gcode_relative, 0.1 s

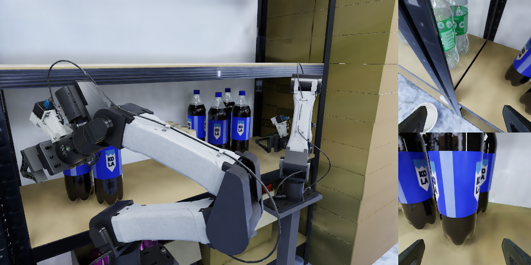R 305 -465 102, 96 27 -4, 27 -96 1, 91. L 171 369 217, 76 44 -47, 50 -87 0, 91. Camera -472 413 437, 79 -55 -26, -57 -82 0

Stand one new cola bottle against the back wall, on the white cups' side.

T1 G91 G1 X-0.5 Y-0.1 Z-0.1 A0.2 B0.1 C-0.2 S92.2
T2 G91 G1 X0.0 Y0.0 Z0.0 A0.0 B0.0 C0.0 S92.2
